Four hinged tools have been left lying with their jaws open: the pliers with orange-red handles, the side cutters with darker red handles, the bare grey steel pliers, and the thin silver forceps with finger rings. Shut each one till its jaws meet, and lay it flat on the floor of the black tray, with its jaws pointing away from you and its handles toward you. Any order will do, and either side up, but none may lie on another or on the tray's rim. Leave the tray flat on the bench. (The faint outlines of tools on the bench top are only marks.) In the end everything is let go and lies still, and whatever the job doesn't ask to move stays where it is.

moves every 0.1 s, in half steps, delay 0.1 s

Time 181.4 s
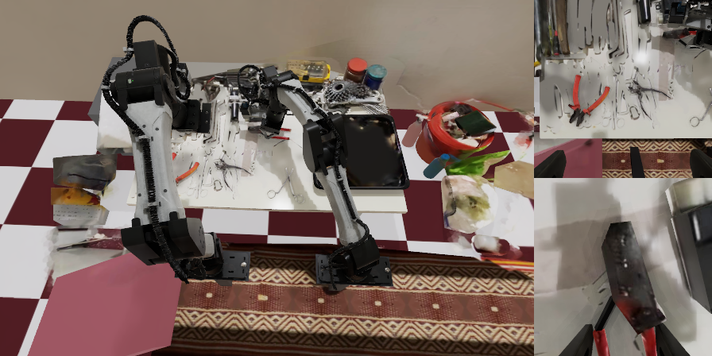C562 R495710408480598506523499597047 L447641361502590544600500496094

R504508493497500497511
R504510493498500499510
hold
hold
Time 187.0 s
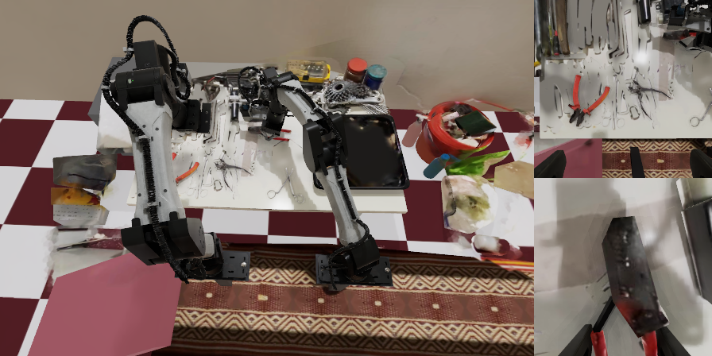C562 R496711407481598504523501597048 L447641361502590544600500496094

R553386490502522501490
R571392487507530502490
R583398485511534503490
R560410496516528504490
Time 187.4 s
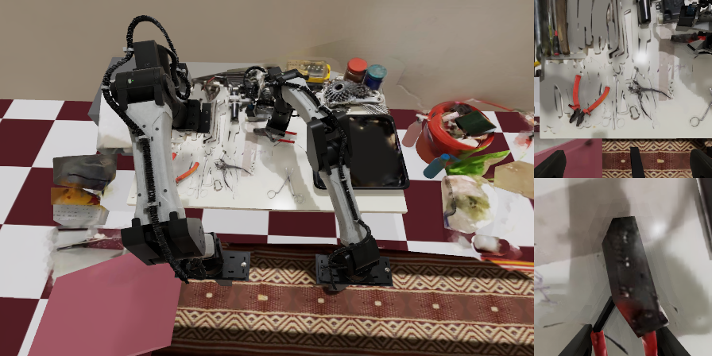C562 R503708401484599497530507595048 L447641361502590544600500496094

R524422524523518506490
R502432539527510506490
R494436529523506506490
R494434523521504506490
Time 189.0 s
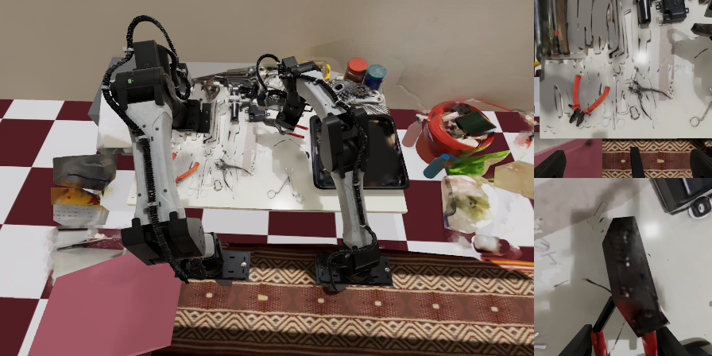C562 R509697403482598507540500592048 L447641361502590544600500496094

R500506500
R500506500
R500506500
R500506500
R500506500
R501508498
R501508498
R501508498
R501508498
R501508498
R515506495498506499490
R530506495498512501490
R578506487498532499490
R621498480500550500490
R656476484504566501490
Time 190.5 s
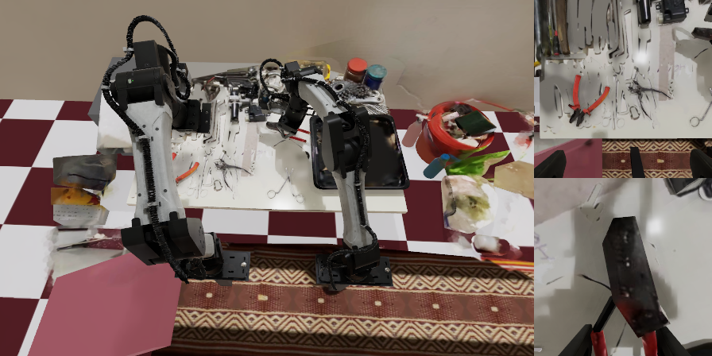C562 R514702400484599504545504589048 L447641361502590544600500496094

R666458495513572500490
R660460497515572500490
R653474489510570499490
R652484483506570500490
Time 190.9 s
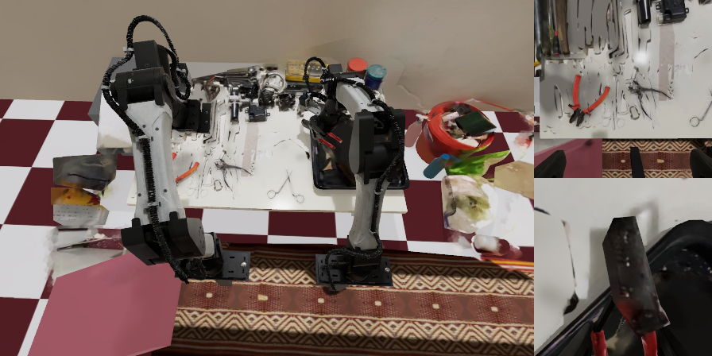C562 R542699397487599511574502567048 L447641361502590544600500496094

R653488480504570499490
R654486478504572499490
R656482477506572498490
R647486476506568498490
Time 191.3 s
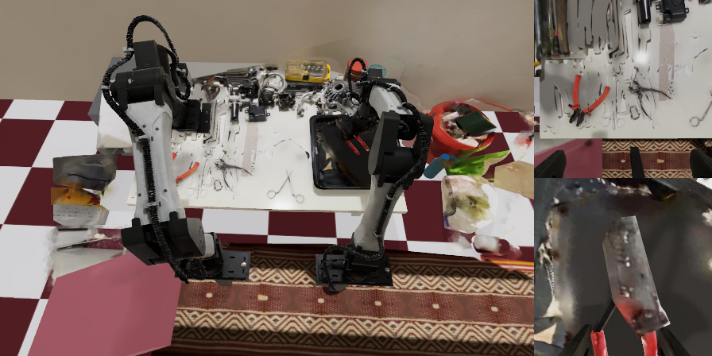C562 R567700394492599515593502537048 L447641361502590544600500496094

R637492477503564497490
R593510482503546497490
R553526488503530497490
R518544497502514499490
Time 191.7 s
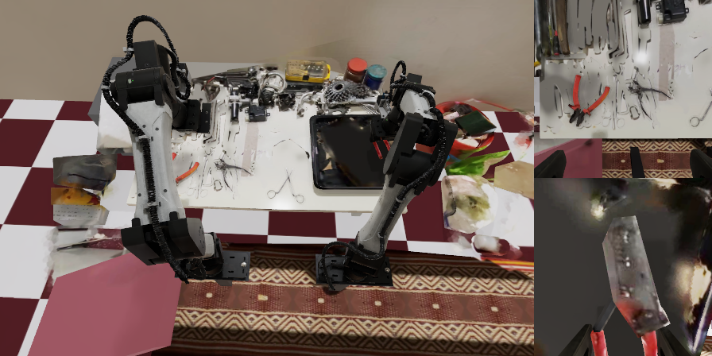C562 R588700391498598518600501507048 L447641361502590544600500496094

R501554498500508500490
R502550499
R502550499
R499544498
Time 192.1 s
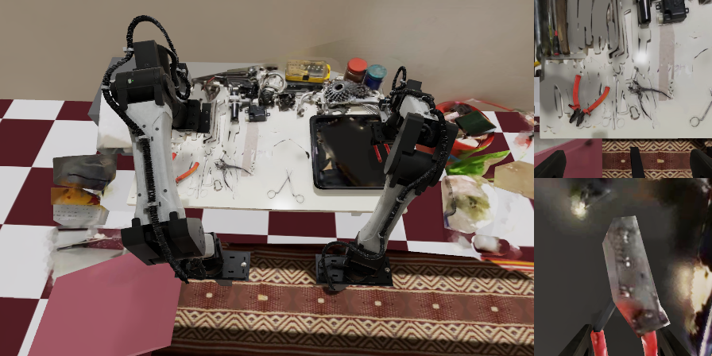C562 R589704391499598519600500504048 L447641361502590544600500496094

R499538496
R500532494
R500530492
R497530490494504502490
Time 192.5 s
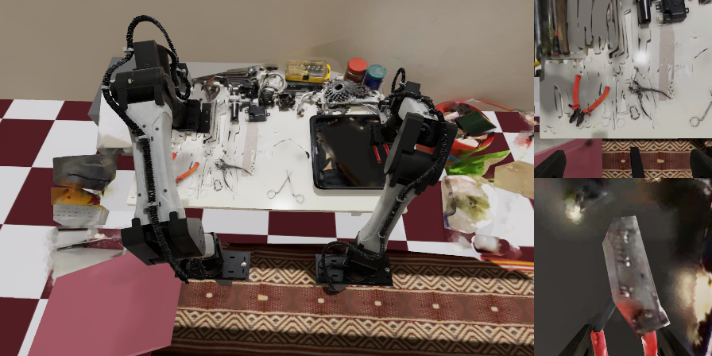C562 R590706392500598521600500503048 L447641361502590544600500496094

R497530490494504502490
R497526490494502502490
R500516494
R501504498
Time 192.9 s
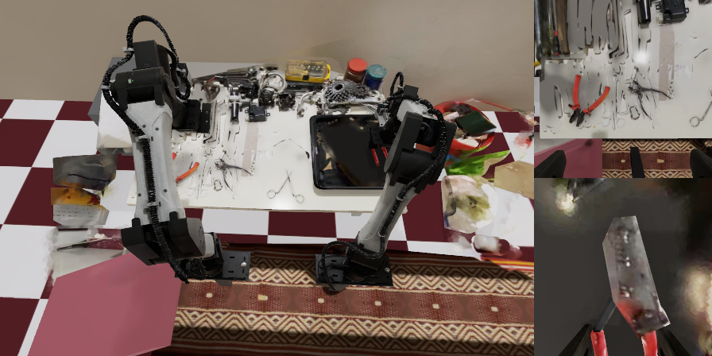C562 R589710391499598519600501502048 L447641361502590544600500496094

hold
hold
hold
hold
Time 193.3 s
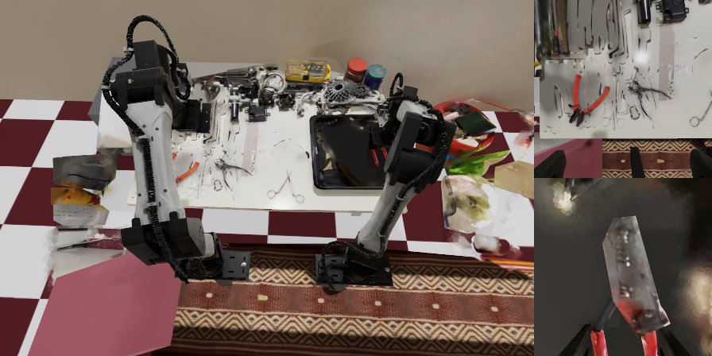C562 R589710391499598519600501502048 L447641361502590544600500496094

R500498500500500500514
R500498500500500500511
R500498500500500500510
hold
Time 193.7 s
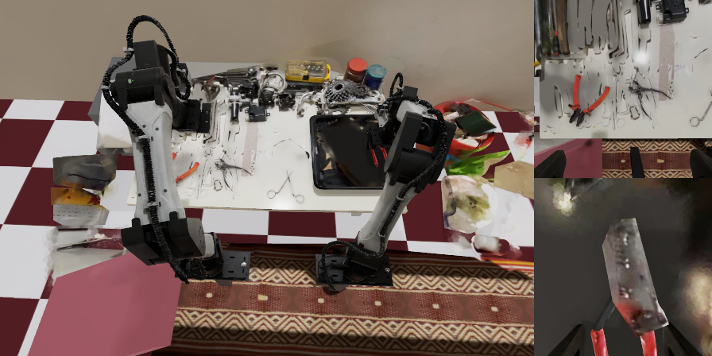C562 R589710391499598519600501502059 L447641361502590544600500496094

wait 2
R499484498
R499470498
R497442497
R496412499
R460404485500502500500
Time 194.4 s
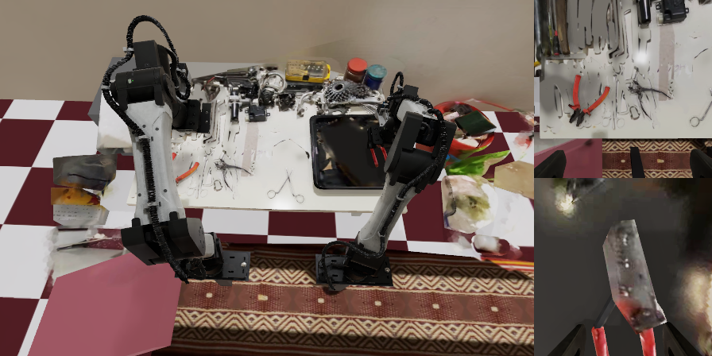C562 R589708391499598519600501502059 L447641361502590544600500496094

R424404465498504501500
R377428441495506504535
R351458422490508507535
R342486408486512509518
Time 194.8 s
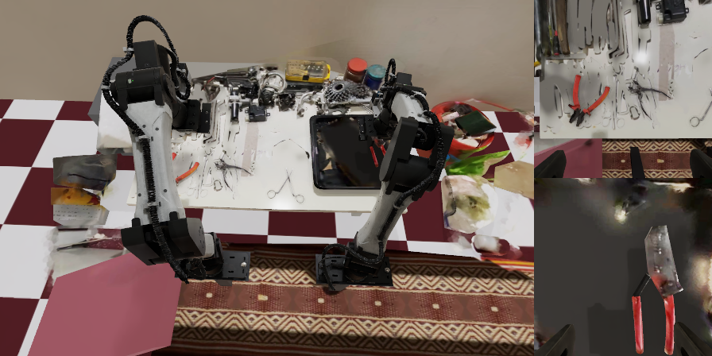C562 R581697391500598522600500502076 L447641361502590544600500496094

R347494411485514507500
R353492415489518505500
R358486420491520505500
R360486419493522504500
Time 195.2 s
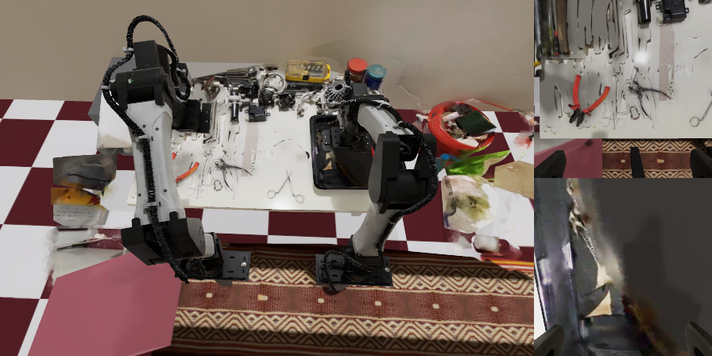C562 R553697378496599515600504502093 L447641361502590544600500496094

R363488421490522503500
R362494419490522503500
R366498418490524503500
R389514425490524501500
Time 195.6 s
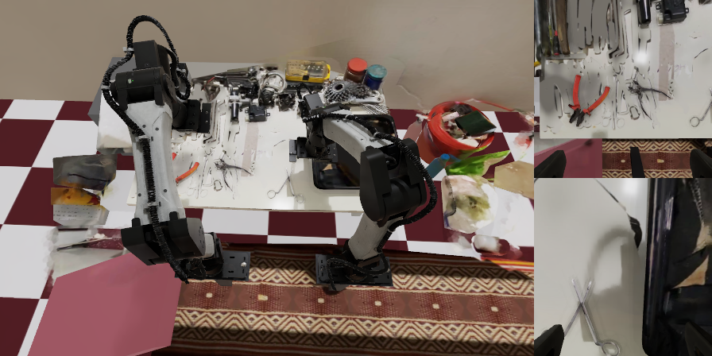C562 R527696368493599513600507499093 L447641361502590544600500496094

R410526438492524500500
R455532462493522498500
R485538479494516495500
R503530495496512495500
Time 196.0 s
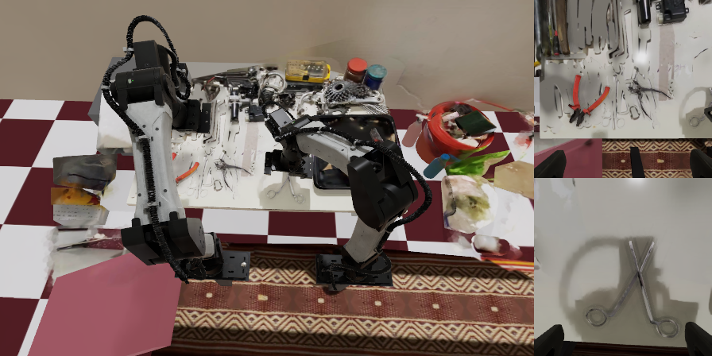C562 R508699357492599509599509492093 L447641361502590544600500496094

R506522498499508496500
R506514500499504496500
R508512498
R508510498
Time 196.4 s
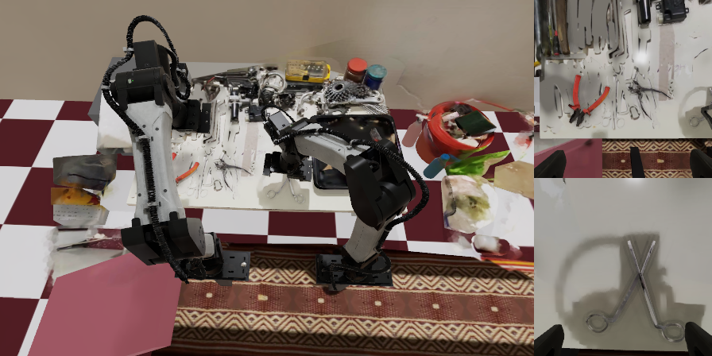C562 R508700356492599509599509488093 L447641361502590544600500496094

R508510498
R508510498
R508508498
R506506498
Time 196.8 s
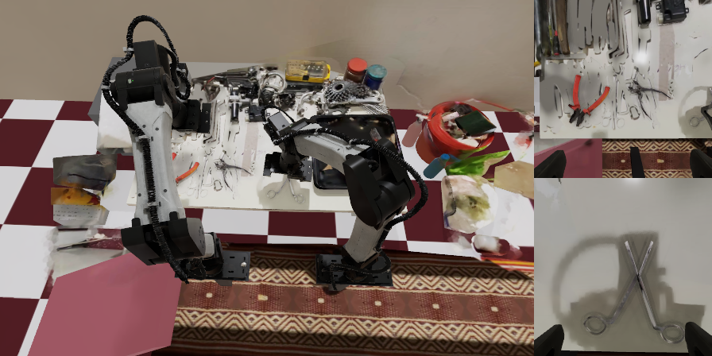C562 R509701356493599508599508488093 L447641361502590544600500496094

hold
hold
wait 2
R499506498498502499479
R499512498497502497478
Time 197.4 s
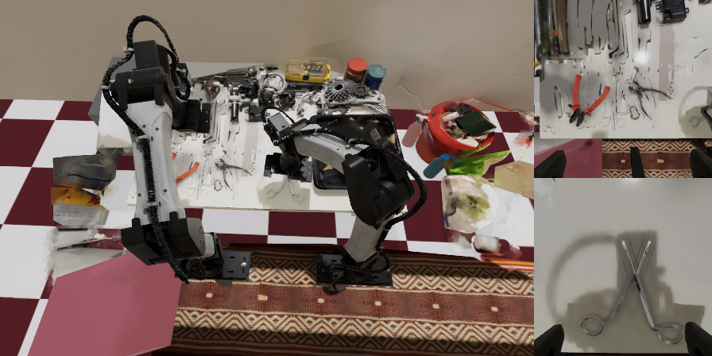C562 R509702356494600508599507488088 L447641361502590544600500496094

R499512496495502497488
R499512498495502497500
R499512498495504497500
R498510499
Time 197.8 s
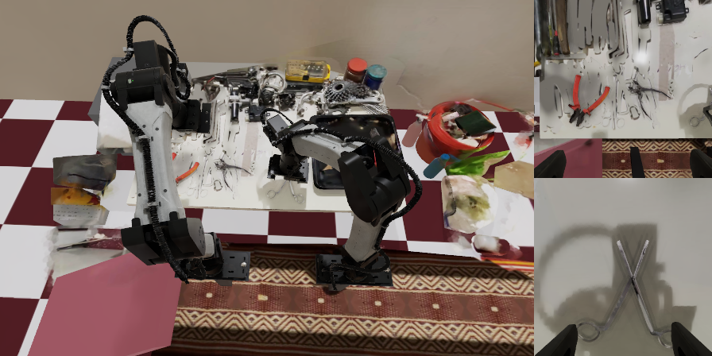C562 R509705356496600505599505487072 L447641361502590544600500496094

R498510499498502499500
R498510499498502499500
R498510499
R499514498495500497500
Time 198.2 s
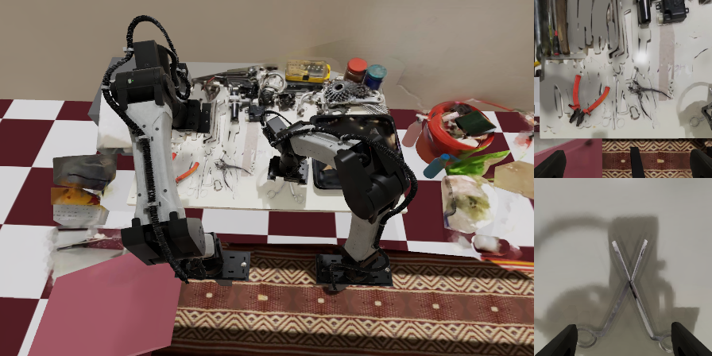C562 R510706355497600503599503486072 L447641361502590544600500496094

R499514496
R499514496495500497500
R499512496
R501514496495500497500
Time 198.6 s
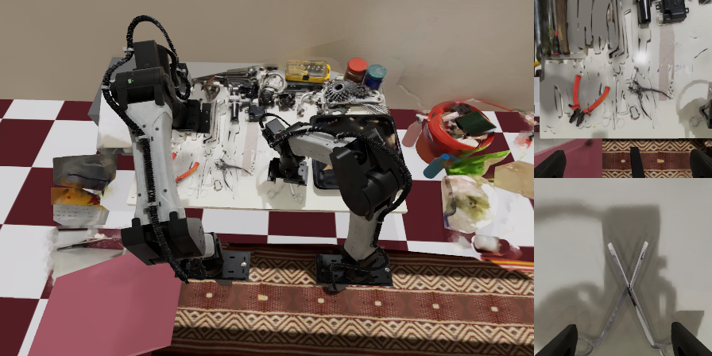C562 R510709355499600501599501486072 L447641361502590544600500496094

R501512496
R500514494495500497500
R500514494495500497500
R501512496495500497500
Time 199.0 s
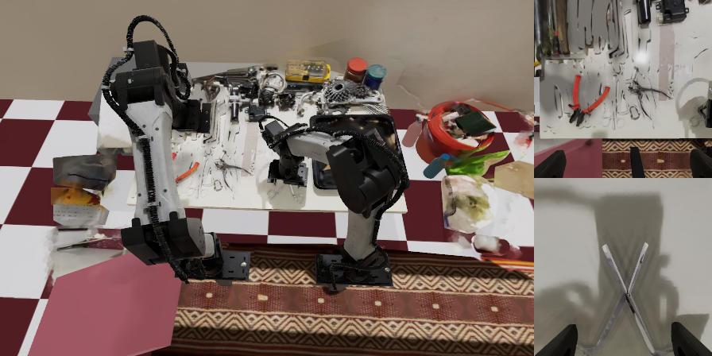C562 R510711354500600499599499486072 L447641361502590544600500496094

R502512493495500497500
R500500500500500500500
hold
R500498500
R500496500
R500494500
R501492498
R501490498
R501490498
R501494498500500500488
R501496498500500500488
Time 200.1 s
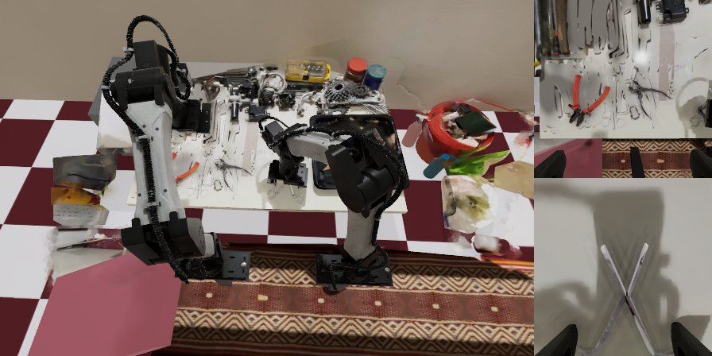C562 R510712354501600498599499486069 L447641361502590544600500496094

R501494498500500500460
R501494498500500500460
R501494498500500500460
R501494498500500500476
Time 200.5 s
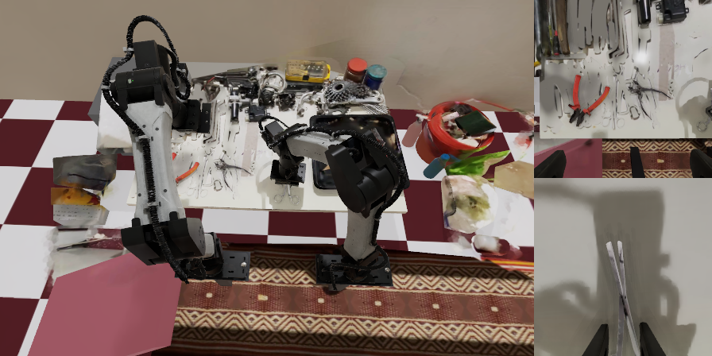C562 R510712354500600499599499486017 L447641361502590544600500496094

R501494498500500500491
R501496498500500500491
R501496498500500500491
R501496498
R501496498
R501496498
R501496498
R501496498
R501496498
R501496498
R501496498
R501496498
R500496500
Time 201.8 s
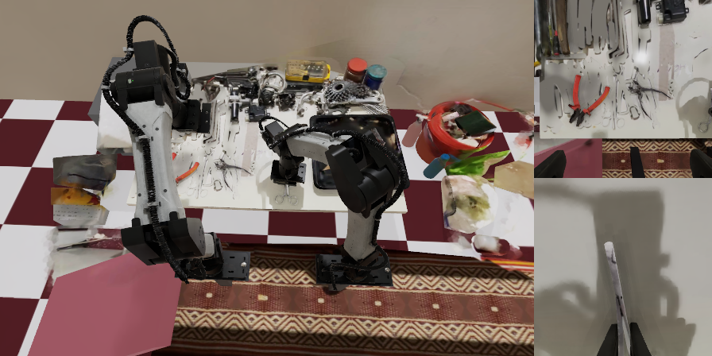C562 R510712354501600499599499486009 L447641361502590544600500496094

R500496500
hold
R498496501
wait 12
R499484502
R499472502
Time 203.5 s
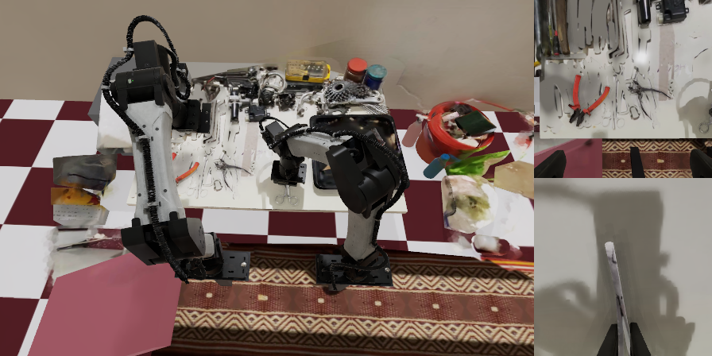C562 R511711354501600498599499485009 L447641361502590544600500496094

R499442502
R501422504
R523422506
R547434504497498497491
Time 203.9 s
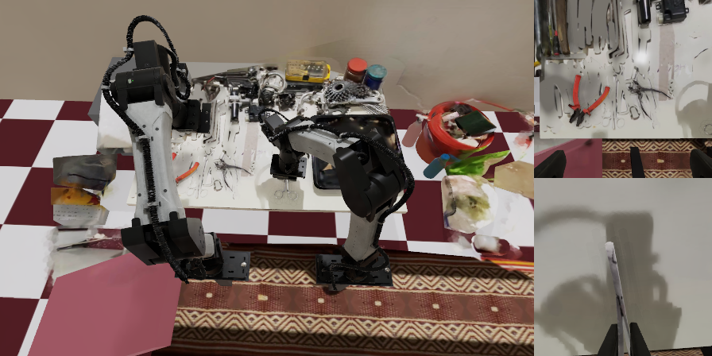C562 R510704355500600500599500485009 L447641361502590544600500496094

R563472502493496496491
R568498504493494496491
R545514503495490497491
R524520497495490497491
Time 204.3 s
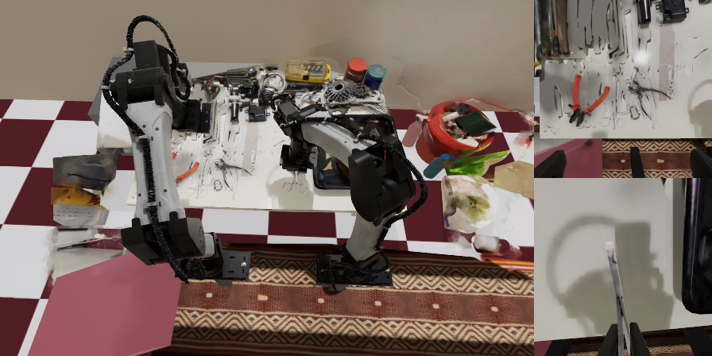C562 R518696358499600501599501483009 L447641361502590544600500496094

R512520492495490497491
R506518492496492499491
R506516494496494499491
R506516494498494499491
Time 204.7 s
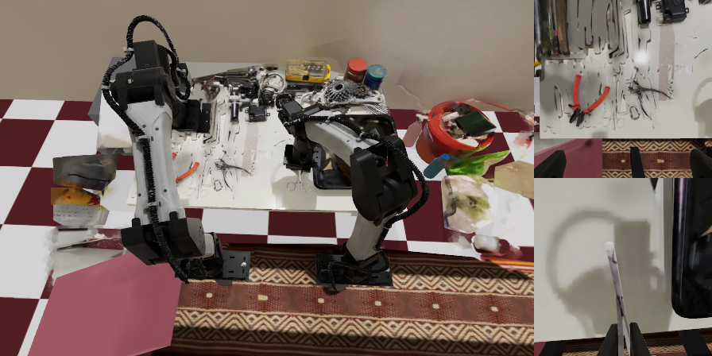C562 R519696358500600500599500485009 L447641361502590544600500496094

R506516494498496499491
R506516494
R503512497
R501508502
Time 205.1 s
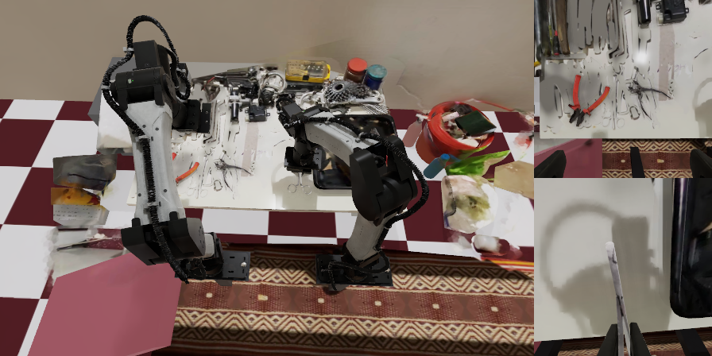C562 R520697356501600498599499486009 L447641361502590544600500496094

R497506505
R498504507
R498502507
R499502502
